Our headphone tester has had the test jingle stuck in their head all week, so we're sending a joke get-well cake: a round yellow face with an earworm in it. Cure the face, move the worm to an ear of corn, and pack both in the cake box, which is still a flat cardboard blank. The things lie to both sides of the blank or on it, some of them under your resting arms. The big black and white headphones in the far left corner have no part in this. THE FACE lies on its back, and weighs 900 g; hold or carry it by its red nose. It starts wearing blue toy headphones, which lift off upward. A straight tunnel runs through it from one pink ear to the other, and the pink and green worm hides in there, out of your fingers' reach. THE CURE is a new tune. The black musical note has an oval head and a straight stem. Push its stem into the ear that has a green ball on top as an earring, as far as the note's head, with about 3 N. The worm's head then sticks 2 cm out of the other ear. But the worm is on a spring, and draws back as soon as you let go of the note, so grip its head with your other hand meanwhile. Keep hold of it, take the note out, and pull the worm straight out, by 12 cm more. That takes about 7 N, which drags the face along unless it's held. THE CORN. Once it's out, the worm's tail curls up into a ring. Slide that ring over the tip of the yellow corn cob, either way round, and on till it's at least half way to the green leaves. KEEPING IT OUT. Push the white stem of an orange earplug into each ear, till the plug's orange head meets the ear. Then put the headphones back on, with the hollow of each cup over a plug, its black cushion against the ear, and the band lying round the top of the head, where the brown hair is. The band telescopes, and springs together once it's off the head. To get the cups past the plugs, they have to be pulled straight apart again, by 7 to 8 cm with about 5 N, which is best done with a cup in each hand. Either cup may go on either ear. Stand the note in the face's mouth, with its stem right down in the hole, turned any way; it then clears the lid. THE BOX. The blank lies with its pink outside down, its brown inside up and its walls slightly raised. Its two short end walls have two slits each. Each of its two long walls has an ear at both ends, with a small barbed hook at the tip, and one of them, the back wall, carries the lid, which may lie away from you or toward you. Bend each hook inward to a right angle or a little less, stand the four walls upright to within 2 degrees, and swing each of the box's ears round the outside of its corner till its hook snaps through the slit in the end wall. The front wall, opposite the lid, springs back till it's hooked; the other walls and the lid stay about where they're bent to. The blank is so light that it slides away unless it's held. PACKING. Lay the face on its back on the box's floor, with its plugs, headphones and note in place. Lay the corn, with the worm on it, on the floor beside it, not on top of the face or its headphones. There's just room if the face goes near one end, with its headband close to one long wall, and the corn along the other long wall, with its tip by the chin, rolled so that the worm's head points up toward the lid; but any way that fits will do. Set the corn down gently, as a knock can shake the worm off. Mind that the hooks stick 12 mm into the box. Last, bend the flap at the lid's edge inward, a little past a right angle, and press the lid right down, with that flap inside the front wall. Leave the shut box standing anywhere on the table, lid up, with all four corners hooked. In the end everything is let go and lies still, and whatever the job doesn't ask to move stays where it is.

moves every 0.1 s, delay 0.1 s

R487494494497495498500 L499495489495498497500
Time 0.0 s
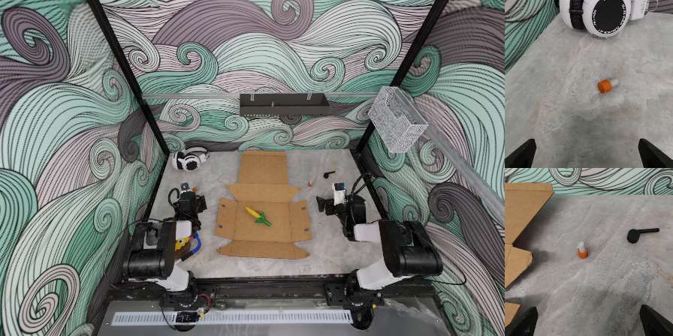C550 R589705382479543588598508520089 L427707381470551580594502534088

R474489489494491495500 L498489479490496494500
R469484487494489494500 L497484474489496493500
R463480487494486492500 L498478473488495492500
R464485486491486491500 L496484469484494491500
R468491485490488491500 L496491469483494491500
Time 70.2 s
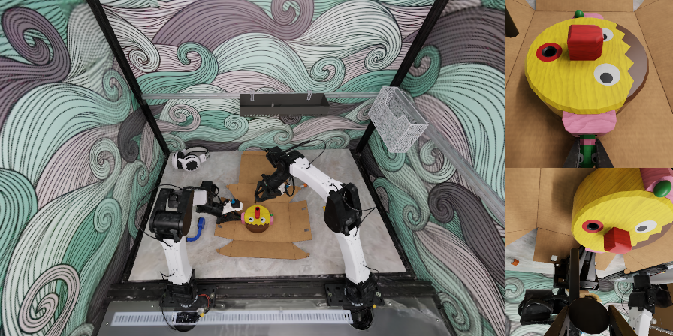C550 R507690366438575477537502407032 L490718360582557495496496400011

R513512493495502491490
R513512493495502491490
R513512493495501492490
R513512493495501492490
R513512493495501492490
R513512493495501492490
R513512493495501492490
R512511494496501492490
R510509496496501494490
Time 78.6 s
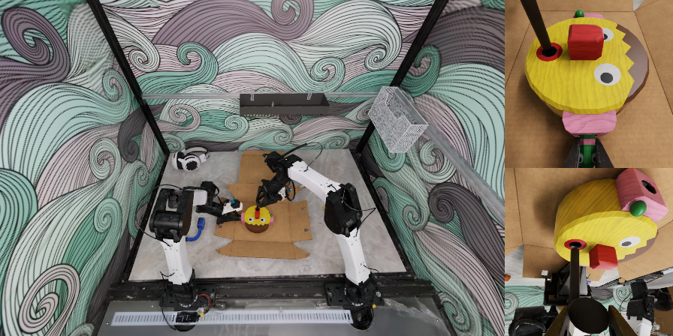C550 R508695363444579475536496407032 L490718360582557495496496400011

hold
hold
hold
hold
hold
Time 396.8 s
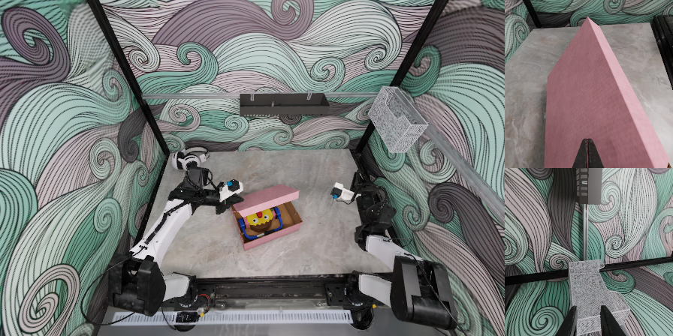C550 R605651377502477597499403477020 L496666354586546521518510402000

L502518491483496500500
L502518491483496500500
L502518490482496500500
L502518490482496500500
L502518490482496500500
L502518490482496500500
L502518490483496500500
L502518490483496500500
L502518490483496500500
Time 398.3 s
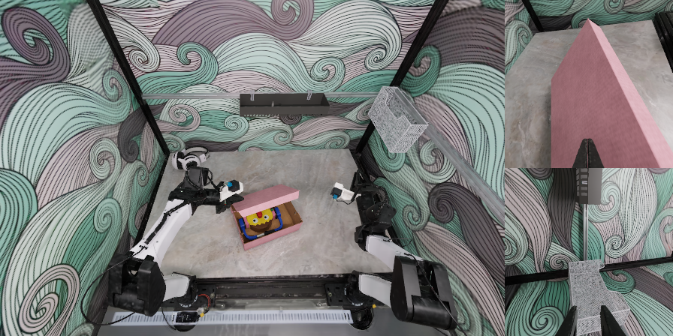C550 R605651377502477597499403477020 L496666354587545522517516403000

L501503495491498499500
L501504495491497499500
L503510491483496499500
L504516487475494499500
L505522483470493499500
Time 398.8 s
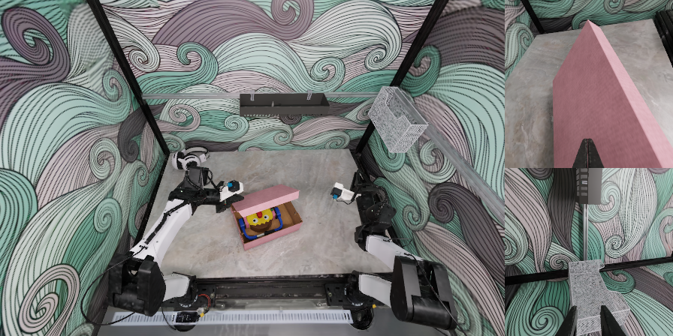C550 R605651377502477597499403477020 L496665355587545522517516403000

L506528480467492500500
L509535475471494500500
L509541471475495501500
L508543470480495501500
L507539471485495501500
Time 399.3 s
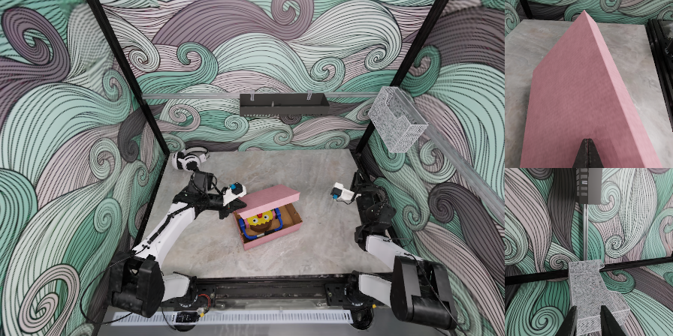C550 R605651377502477597499403477020 L499672350587547518520500402000

L507544470484496501500
L508549469482497502500
L506547472482497502500
L505545474482497502500
L502540477483497502500
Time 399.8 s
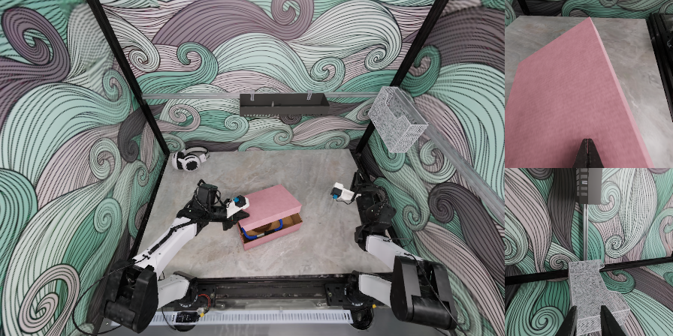C550 R605651377502477597499403477020 L501681344587546519521502402000

L501539479483497502500
L500537480483497503500
L499537480482497503500
L498537480482497504500
L497539480482497504500
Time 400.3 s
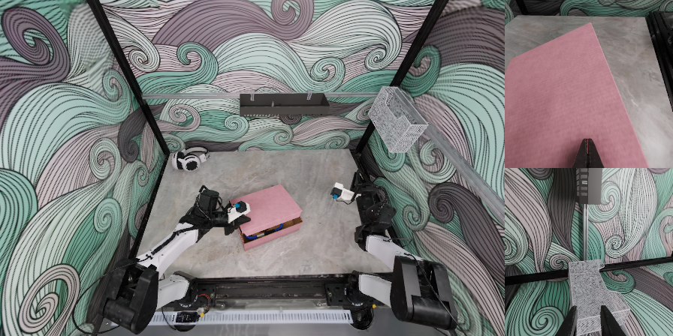C550 R605651377502477597499403477020 L502686343588544520521503402000

L496540480481497504500
L496541480480497505500
L495542480480496505500
L495542480479496505500
L494540481480496505500
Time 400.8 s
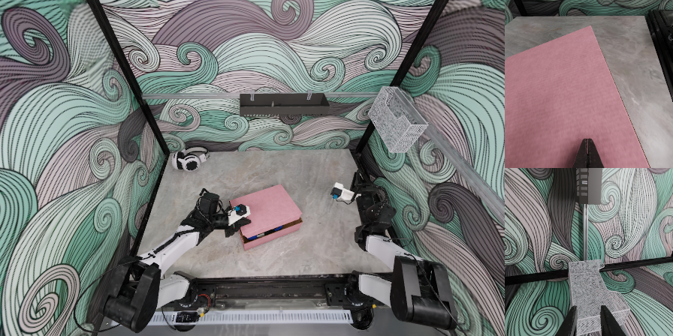C550 R605651377502477597499403477020 L502689342588543520520504402000

L494541480479496506500
L493542480479496506500
L493541480479496506500
L493539481479496506500
L493537481479496506500
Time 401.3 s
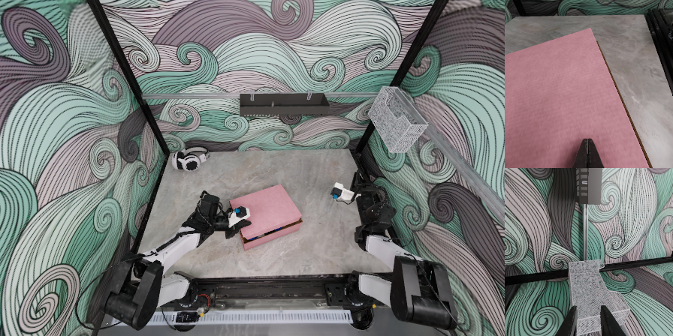C550 R605651377502477597499403477020 L503691342589542520520504402000

L493536481479496506500
L493536481479496506500
L493535481479496506500
L493535481479496506500
L493535481479496506500
L493535481479496506500
L493535481479496506500
L493534481479496506500
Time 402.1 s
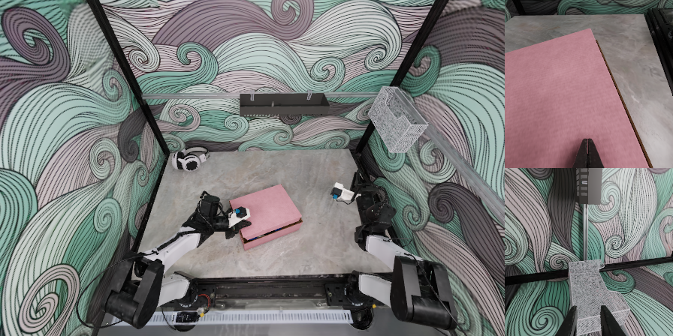C550 R605651377502477597499403477020 L503691341589542519520504402000

L493534481480496506500
L493531482481496506500
L494527484483496506500
L494526484483496506500
L494526484483496506500
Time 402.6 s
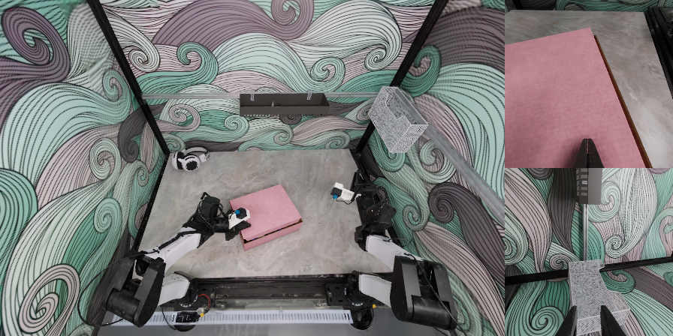C550 R605651377502477597499403477020 L502694341588543519520501402000

L494526484483496506500
L494526484483496506500
L494526484483496505500
L494523485484497505500
L495517488487498504500
L497512491490499503500
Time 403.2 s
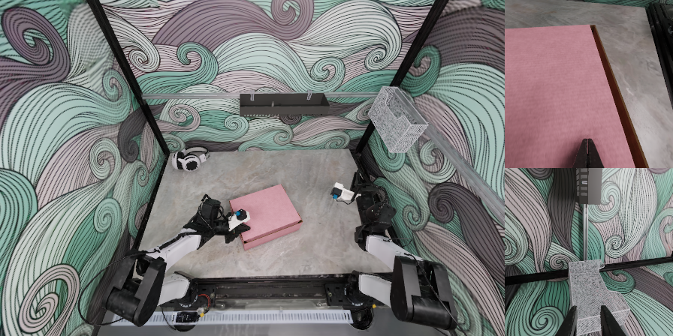C550 R605651377502477597499403477020 L502697339587546518522495403000

L497512491490499503500
L497512491490499503500
L497512491490499503500
L497512491490499503500
L497512491490499503500
L497512491490499503500
L497512491491499503500
L497512491490499503500
L497512491490499503500
R500500500500500500540 L497504492491499503500
R500500500500500500540 L497495492490499503500
R500500500500500500540 L496487493491499503500
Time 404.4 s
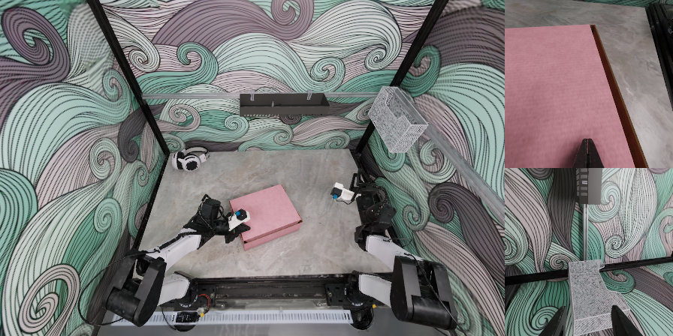C550 R605651377502477597499403477049 L502697339587547517523494403000

R500501500500500500529 L496480495493499502500
R500500500500500500520 L491472500496499500515
R500500500500500500505 L487464506499500498515
L478458512502500497536
L472457512503502496525
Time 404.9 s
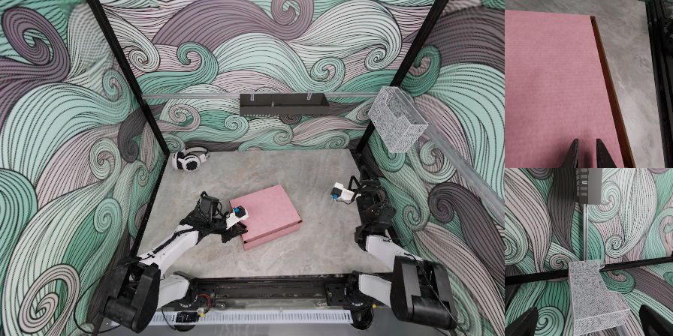C550 R605651377502477597499403477088 L497694338583554515526486405020

L472459507503504495537
L476463502502506495525
L482469498501507494513
L491475496501506494500
L494476496502505493525
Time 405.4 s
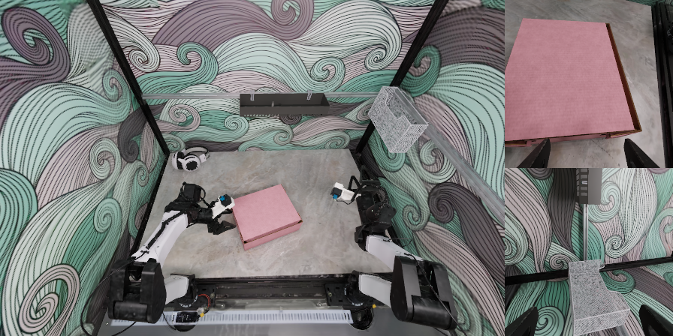C550 R605651377502477597499403477088 L485685343582555516528487405063

L495476498503505493525
L493474503504503493514
L495474505504503493500
L496475503504503493500
L497476503503502493500
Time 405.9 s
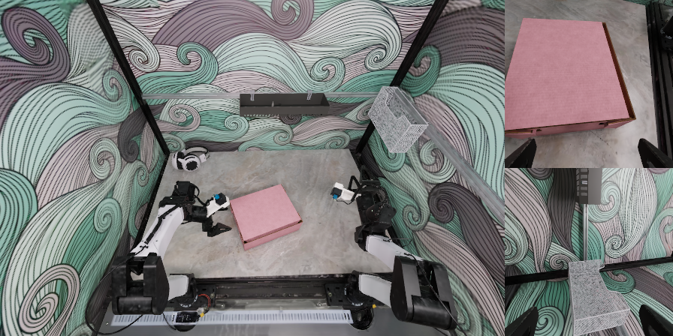C550 R605651377502477597499403477088 L482683343582555514526486404088

L496476504503502493500
L497476504503501493500
L499477504504501493500
L501479503504501493500
L503480503504501493500
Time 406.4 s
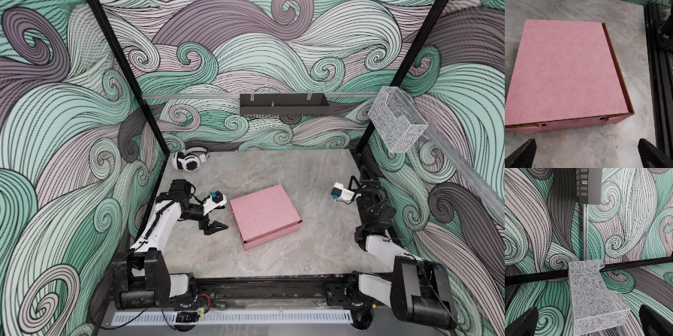C550 R605651377502477597499403477088 L479681343582555513525486404088

L503480504504501493500
L503480505504500493500
L503480505503500493500
L503480505503500493500
L503481505503500493500
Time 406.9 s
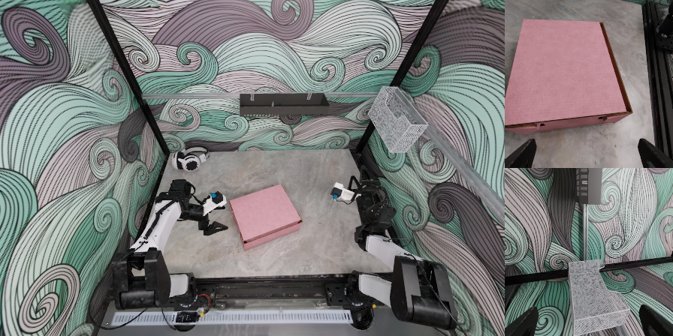C550 R605651377502477597499403477088 L479681342582555512524486404088

L503481505504500493500
L503481505504500493500
L503481505504500493500
L503481505504500493500
L503481505504500493500
L503481505504500493500
L503483505503500493500
L503488502502500495500
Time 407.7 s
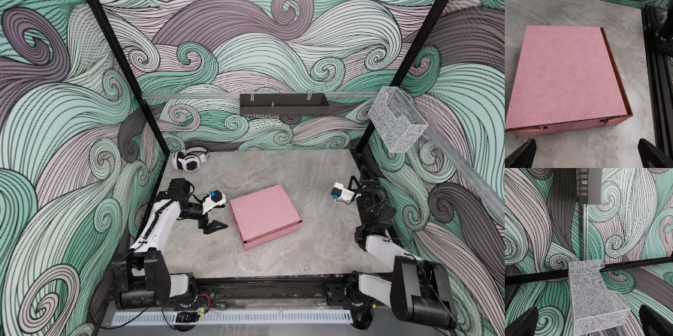C550 R605651377502477597499403477088 L479678344584553513523487404088

L502493500501500496500
L501496500
L501497500
L501498500
hold
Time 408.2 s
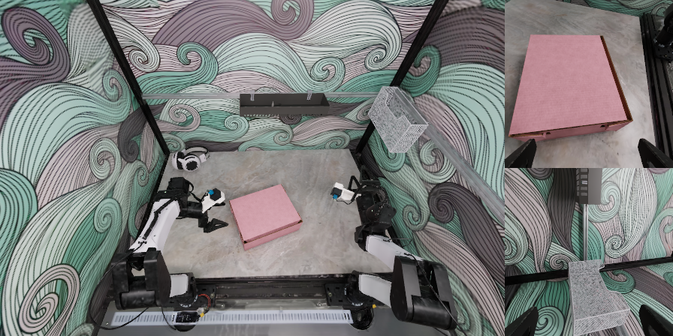C550 R605651377502477597499403477088 L480676344585550514523487404088

hold
hold
hold
hold
hold
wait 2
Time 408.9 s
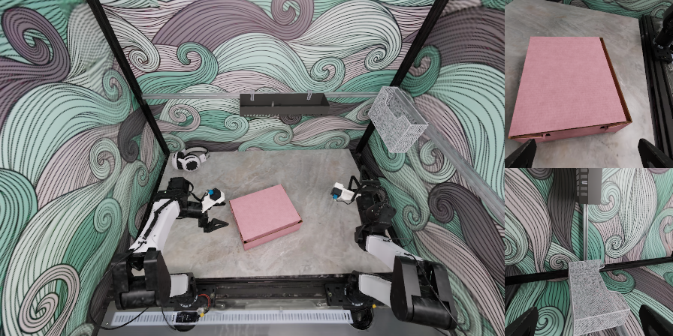C550 R605651377502477597499403477088 L480676344586549514523487403088

hold
hold
hold
hold
hold
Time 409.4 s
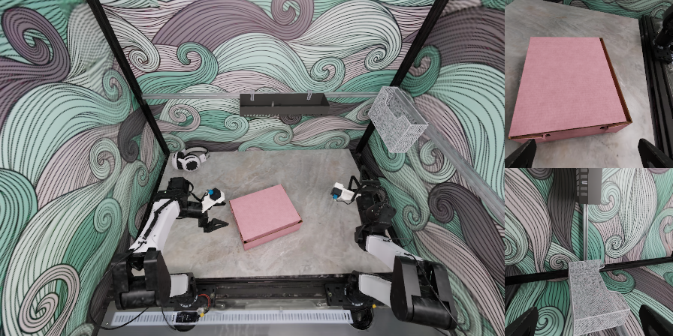C550 R605651377502477597499403477088 L480676344586549514523487403088

hold
hold
hold
hold
hold
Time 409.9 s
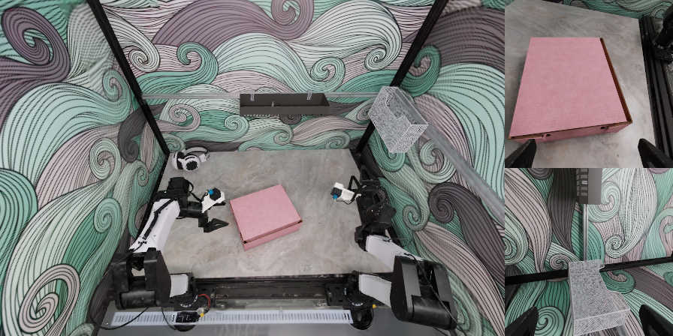C550 R605651377502477597499403477088 L480676344586549514523488403088

done
